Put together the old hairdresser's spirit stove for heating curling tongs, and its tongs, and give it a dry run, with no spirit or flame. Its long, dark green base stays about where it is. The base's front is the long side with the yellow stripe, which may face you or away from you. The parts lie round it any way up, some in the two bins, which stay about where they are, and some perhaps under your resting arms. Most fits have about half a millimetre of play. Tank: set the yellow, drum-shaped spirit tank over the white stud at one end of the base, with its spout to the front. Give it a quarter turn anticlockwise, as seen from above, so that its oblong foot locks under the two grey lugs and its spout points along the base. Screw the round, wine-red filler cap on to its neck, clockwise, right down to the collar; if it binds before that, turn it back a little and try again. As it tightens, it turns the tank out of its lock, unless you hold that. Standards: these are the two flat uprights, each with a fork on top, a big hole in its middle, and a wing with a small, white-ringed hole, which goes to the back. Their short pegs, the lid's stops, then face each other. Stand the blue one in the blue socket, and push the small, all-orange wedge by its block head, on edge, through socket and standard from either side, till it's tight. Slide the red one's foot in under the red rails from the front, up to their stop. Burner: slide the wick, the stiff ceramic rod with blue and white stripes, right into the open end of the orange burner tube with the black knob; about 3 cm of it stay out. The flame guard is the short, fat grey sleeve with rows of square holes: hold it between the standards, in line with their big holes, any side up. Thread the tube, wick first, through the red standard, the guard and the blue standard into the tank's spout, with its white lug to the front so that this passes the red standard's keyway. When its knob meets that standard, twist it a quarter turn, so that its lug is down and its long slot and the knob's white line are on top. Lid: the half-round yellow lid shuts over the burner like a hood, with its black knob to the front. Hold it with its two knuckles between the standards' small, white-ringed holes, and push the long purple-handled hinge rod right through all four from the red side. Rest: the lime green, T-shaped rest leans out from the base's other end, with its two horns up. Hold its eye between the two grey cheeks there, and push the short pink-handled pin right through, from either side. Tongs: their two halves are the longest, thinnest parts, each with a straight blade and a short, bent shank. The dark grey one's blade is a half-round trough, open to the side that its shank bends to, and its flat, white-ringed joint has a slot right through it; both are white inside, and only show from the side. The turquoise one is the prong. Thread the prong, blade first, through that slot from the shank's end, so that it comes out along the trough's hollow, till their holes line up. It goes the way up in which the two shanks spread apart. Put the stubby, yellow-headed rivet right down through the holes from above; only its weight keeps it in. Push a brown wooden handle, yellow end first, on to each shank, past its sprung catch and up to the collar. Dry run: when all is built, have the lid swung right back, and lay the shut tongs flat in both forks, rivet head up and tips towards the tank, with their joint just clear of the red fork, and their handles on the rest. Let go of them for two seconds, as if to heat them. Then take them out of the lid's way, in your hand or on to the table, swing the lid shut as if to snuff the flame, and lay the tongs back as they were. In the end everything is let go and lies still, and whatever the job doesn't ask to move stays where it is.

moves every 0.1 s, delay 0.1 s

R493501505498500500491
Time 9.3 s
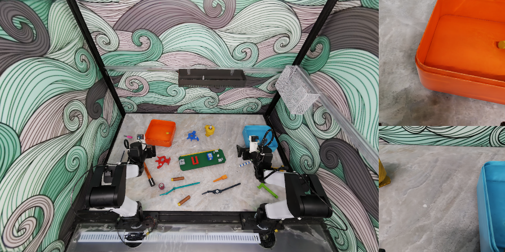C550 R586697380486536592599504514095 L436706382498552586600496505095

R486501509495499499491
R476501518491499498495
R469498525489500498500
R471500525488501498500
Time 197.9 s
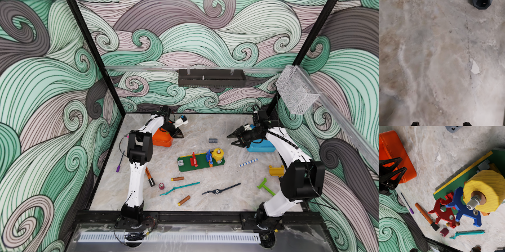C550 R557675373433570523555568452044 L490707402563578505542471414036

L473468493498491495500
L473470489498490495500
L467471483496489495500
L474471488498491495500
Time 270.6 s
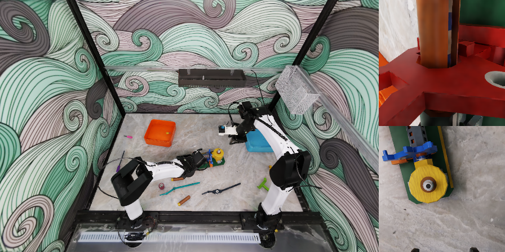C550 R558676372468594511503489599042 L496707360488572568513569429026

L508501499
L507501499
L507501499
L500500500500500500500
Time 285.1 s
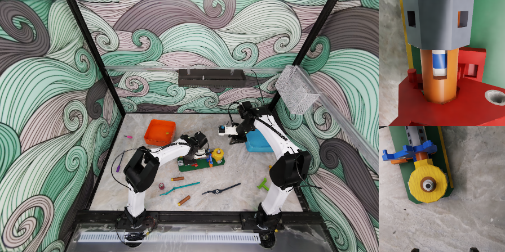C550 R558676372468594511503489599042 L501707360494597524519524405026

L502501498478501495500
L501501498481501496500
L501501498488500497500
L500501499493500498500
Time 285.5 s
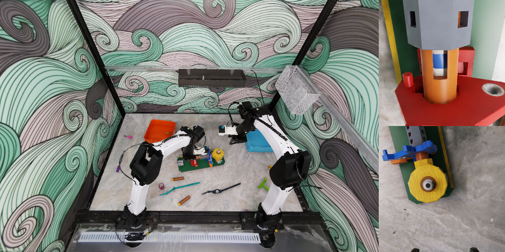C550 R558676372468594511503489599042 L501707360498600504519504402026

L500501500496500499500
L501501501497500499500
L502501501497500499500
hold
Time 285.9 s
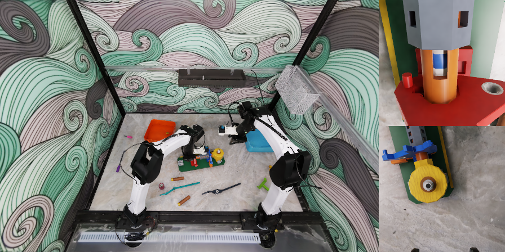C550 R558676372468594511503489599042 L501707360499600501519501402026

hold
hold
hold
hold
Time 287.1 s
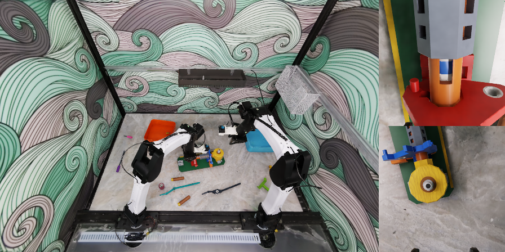C550 R558676372468594511503489599042 L503707361501600500519500402047

L497502498
L498500499
hold
hold
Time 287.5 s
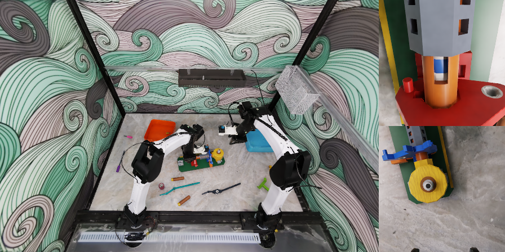C550 R558676372468594511503489599042 L502708360500600499519499402047

L499496499
L499494499
L499485499
L499476498501500501500
L499465499
L500459499
L498462498
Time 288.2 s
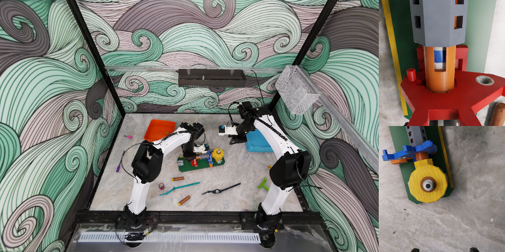C550 R558676372468594511503489599042 L502703361500600499519499402047

L497467496
L496477496
L497483496
L497487498
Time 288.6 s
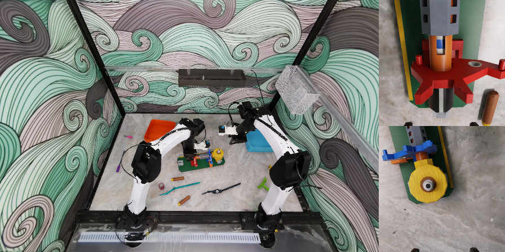C550 R558676372468594511503489599042 L502697360500600498519498402047

L499488499
L500488500
L500488500
L500489501
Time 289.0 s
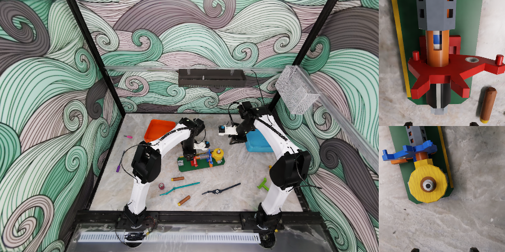C550 R558676372468594511503489599042 L501696360499600498519498402047

L499492500
L500495500
hold
hold
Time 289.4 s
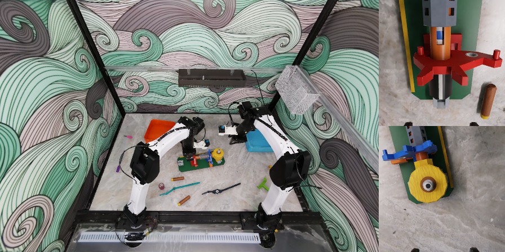C550 R558676372468594511503489599042 L501693360500600500519500402047

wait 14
L496503496500502501507
L492505491500505502507
L483509480501510504500
L475509472502515506500
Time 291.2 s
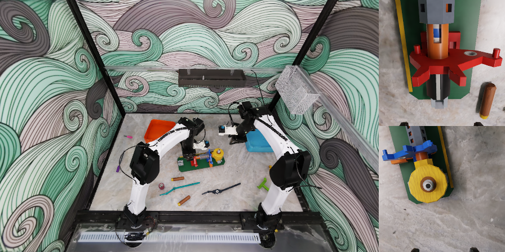C550 R558676372468594511503489599042 L500695359498600499518499402053

L479503477503514504500
L479502480504515504500
L477506479504517504500
L474510475502517506500
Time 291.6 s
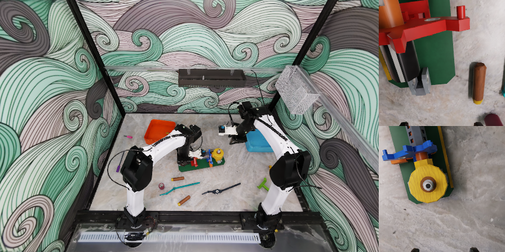C550 R558676372468594511503489599042 L493697350493600500506501400053

L473509473502518506500
L474509474503519506500
L474510475503518506500
L473510474502518507500
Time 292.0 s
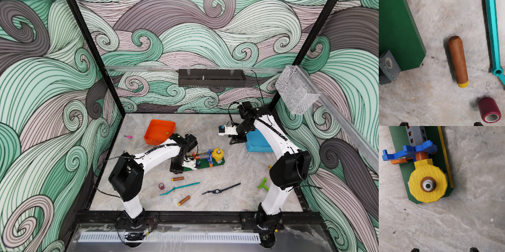C550 R558676372468594511503489599042 L484700340487599503490501401053

L473511475502518507500
L473511475502517507500
L475510478502516506500
L479508482502514506500
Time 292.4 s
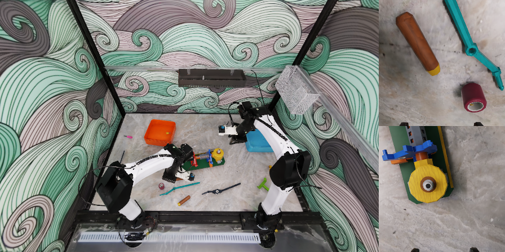C550 R558676372468594511503489599042 L477703331482598507474502403053

L482508486501512505500
L484508488500510505500
L485507489500508504500
L488506491500507504500
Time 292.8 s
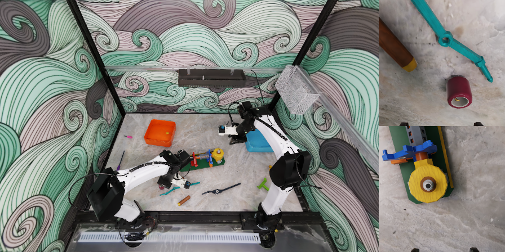C550 R558676372468594511503489599042 L472704326480597510464502407053

L489505491500506504500
L489506492500506504500
L488506491499506504500
L488506491499506504500
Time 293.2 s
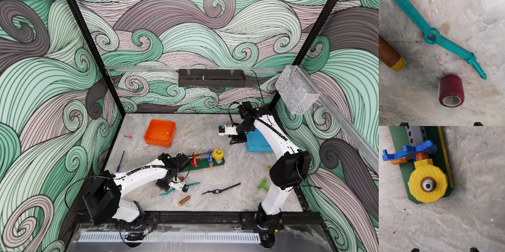C550 R558676372468594511503489599042 L470705324479597512460502408053

L490505493499505503500
L492505494499504503500
L493504496499503503500
L494504497499502503500
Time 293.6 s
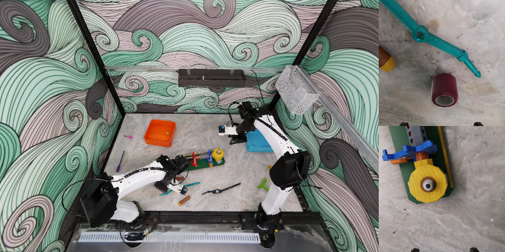C550 R558676372468594511503489599042 L469705322478597513457502410053

L493504497499502503500
L493504497499502503500
L494503497
L497502499
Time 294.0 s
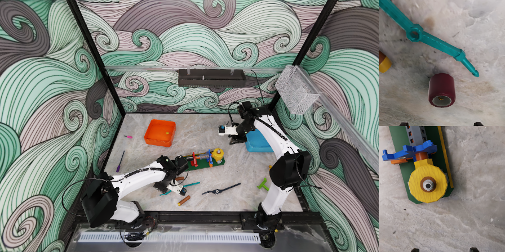C550 R558676372468594511503489599042 L468706322477596512456501410053

hold
hold
hold
L499501500499499501500
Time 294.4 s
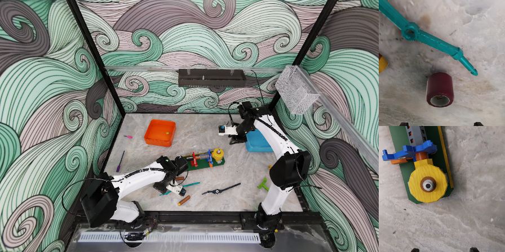C550 R558676372468594511503489599042 L468706322476596513455501410053

L498503500
L496510501
L494516502499500501500
L494523503
L494525506500501500500
L497519507
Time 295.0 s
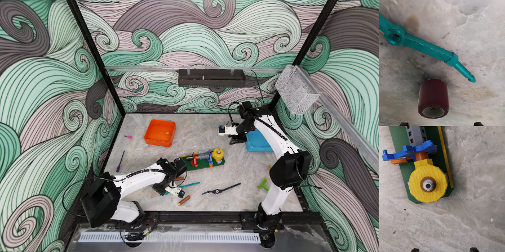C550 R558676372468594511503489599042 L466711321475596512454499411053

L499517507
L500515508
L499515506
L498514505
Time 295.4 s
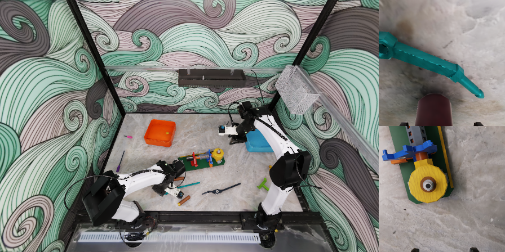C550 R558676372468594511503489599042 L465716322475596512453499412053

L499512505
L498512505
L498509504
L498508503
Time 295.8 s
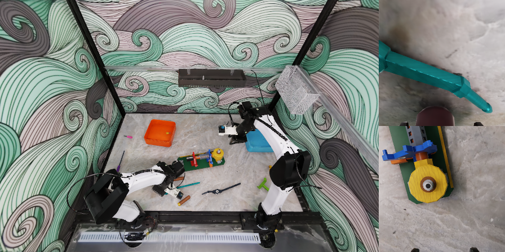C550 R558676372468594511503489599042 L464720323476596513453500412053

L498507503
L499504503500499499500
L501501503
L501500502
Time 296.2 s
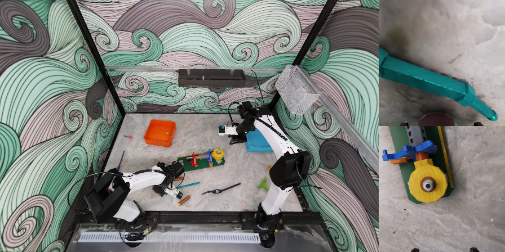C550 R558676372468594511503489599042 L464721323476596513453501412053

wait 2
L501500502
L501500502
L501500502
hold
L501500502
L502500502
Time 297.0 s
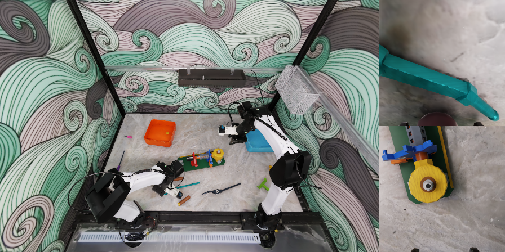C550 R558676372468594511503489599042 L464721323476596513453500412053

L502500501
hold
hold
hold
L500500500501500500460
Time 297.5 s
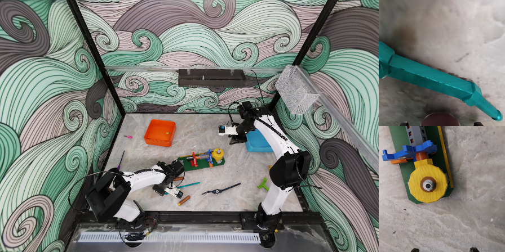C550 R558676372468594511503489599042 L464721324476596513454501411053

L500500500501501500460
L500500500501501500466
L500500499500500500471
L499500499500500500471
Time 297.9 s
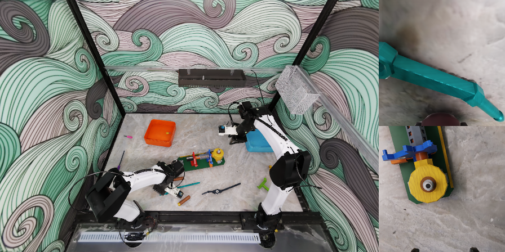C550 R558676372468594511503489599042 L464721324477596513454501411030

L499500499500500500471
hold
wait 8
R500499499502498501508 L500496499
R499498498504497503508 L500492499
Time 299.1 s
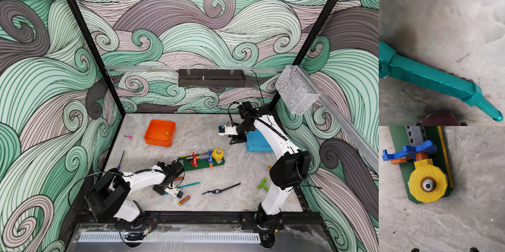C550 R558676372468594511503489599043 L464721324477596514454501411030

R498495495509494506505 L503479501499499497490
R497490492514491509500 L506466502499497495490
R495483491518489512500 L513457506499494490490
R492480494521488513500 L516455506498491487490
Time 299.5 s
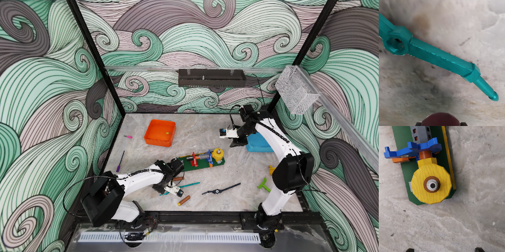C550 R559678369464592513499485599049 L466715325480597515454505411030

R491483498518489511500 L512466502496491489490
R490487498519488512500 L515469501495490486490
R490488497520487513500 L519469502494489483490
R491488494522486514500 L525465507495487479490
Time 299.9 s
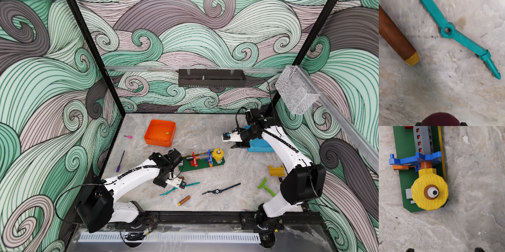C550 R558676367454586523492470595049 L470703328492599514463510408030

R489484495525485515500 L530463510495487476490
R488483496526484516500 L532466509494487475490
R488485496526483516500 L533468509494487474490
R488485496526483516500 L535470509493488473490
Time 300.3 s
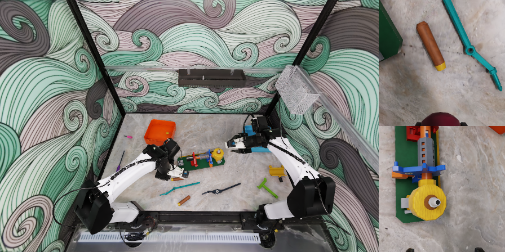C550 R557676363441574531486453587049 L477693331511599511477513404030

R487485495527483516500 L537470511493489472490
R487484494527483516500 L539470513493490471490
R488484493528483516500 L542470516493491470490
R489484493528484516500 L544471518493492470490
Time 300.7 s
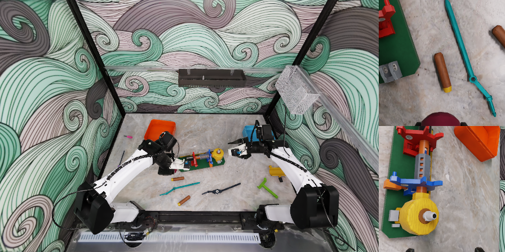C550 R555677360427559535483435574049 L484686333532595507491510401030

R489485492528483516500 L545470520493492469490
R489485491528483516500 L546470521493493468490
R490486491528483516500 L546469522493495467490
R491488490527484515500 L547469523493497467490
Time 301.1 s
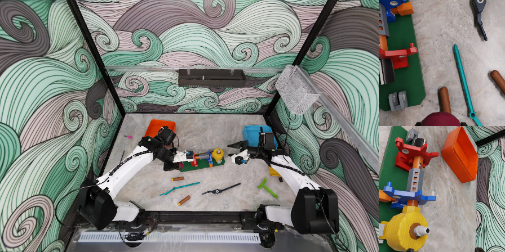C550 R554678357416541535485420557049 L494681337552585503502502400030

R491488490527484514500 L548468524493498467490
R493487492524486512500 L549468524493500466490
R494489494519489510500 L549467524493501466490
R496490496513492507500 L549469524493503466490
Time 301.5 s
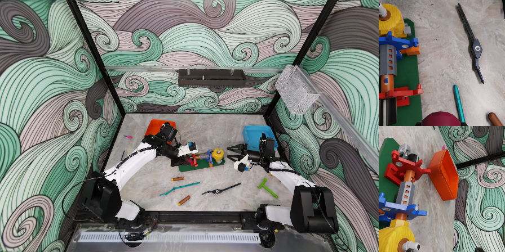C550 R552678355408524531489408539049 L505678342571570498506491401030

R497491497509495504500 L549471523493505466490
R498492498505496503500 L549475523493508466490
R499495498503497502500 L548478521493511467490
R499497497501498502500 L548484520493514468490
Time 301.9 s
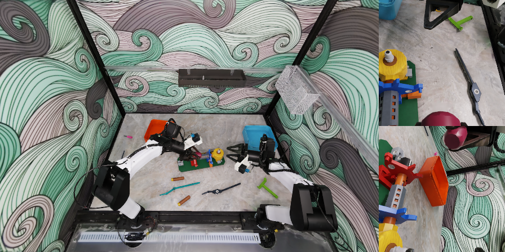C550 R551677354406519529491405530049 L517675349587549492502480402030

R499497498 L545486517495515470490
R499498498 L536483511498514475490
L530482507501514478490
L524481506503513481490
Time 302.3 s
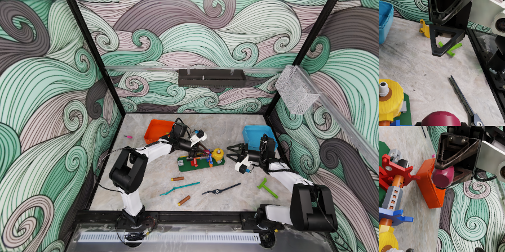C550 R551676354406517528491404528049 L528679354594529481491469406030

L523485507504512483490
L520489505504511485490
L517489503504510487490
L512486501505509489490
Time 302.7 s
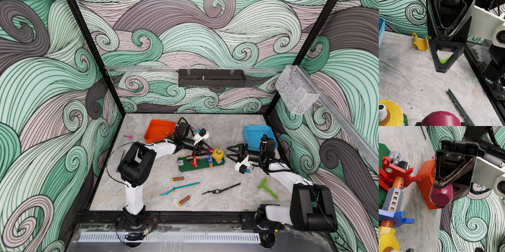C550 R551676354405517528492405529049 L534680357595519474482468407030

L511486501505508490490
L510489501505508491490
L510493501504508491490
L510497501504508492490
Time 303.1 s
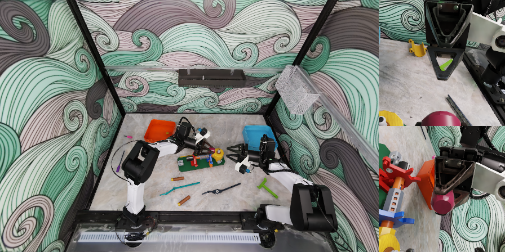C550 R551676354405517528492405530049 L536680358595515471477469408030

L509496500504507492490
L508492500505506493490
L506490499505506493490
L505489499505505494490
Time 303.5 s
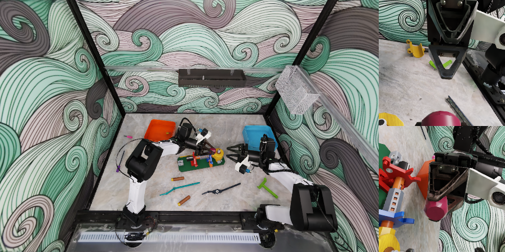C550 R551676354405517528492405530049 L537681358594512469475468409030

L505490499505505494490
L505492499504505495490
L504492498504505495490
L503494498504504496490
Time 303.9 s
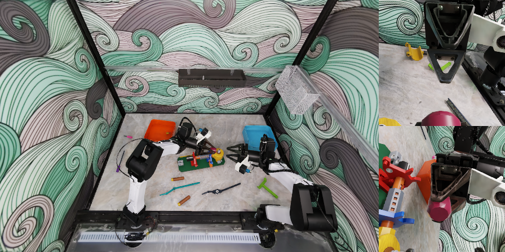C550 R551676354405517528492405530049 L538680358594511468472470409030

L502496498503503497490
L501497499
hold
hold
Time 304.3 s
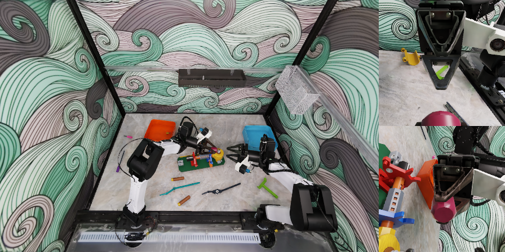C550 R551676354405517528492405530049 L538679358593509465468473409030

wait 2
R500502502501501499500
R499503503500502498500
R493504504
R488503506
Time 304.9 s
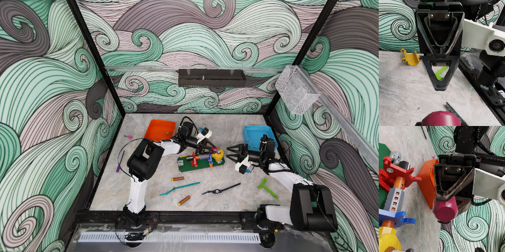C550 R551676354406517528492405530050 L538679358593508465468474409030

R479504509502502498500
R472503512502502498500
R473499517503503499500
R477495520504504500500
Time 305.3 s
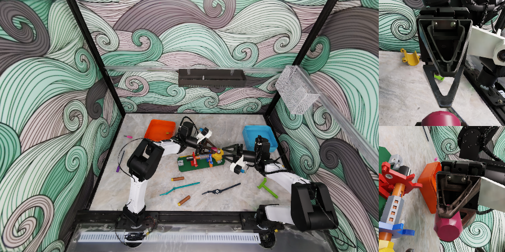C550 R544678354405518526490405529050 L538679358593508465468474409030

R487493519504505500500
R488493518504504501500
R487493516504504501500
R488493514504503501500
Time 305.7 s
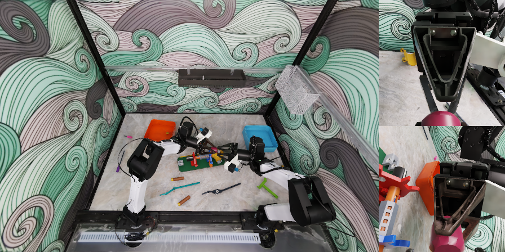C550 R539678357406519528490405530050 L538679358593508465468473409030

R489492513504503501500
R490492514504503501500
R491493513504502500500
R493493512504502500500
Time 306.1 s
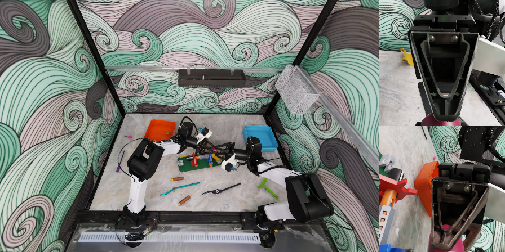C550 R536679358406518528490405530050 L538679357593508465468473409030

R494491512504502501500
R496493508503501501500
R497496505
R498497503502500501500
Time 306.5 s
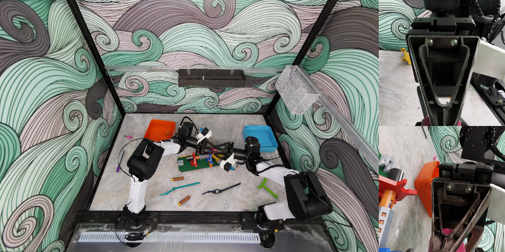C550 R535679358406519529490405530050 L538679358593509465468473409030

R499499502
R499499502
R499499502
R498499502
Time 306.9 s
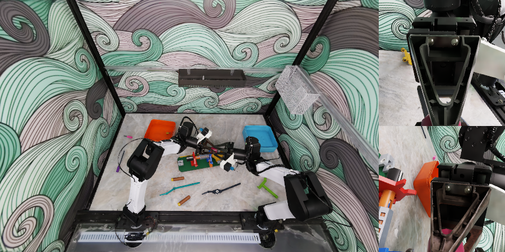C550 R535679358406518529491405529050 L538679358593509465468473409030

R498499502
R499499502
R499500502
hold
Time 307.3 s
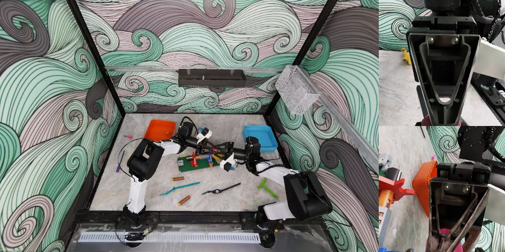C550 R535679358406517529491405528050 L538679358593509465468473409030

hold
hold
hold
R499500500499499500460
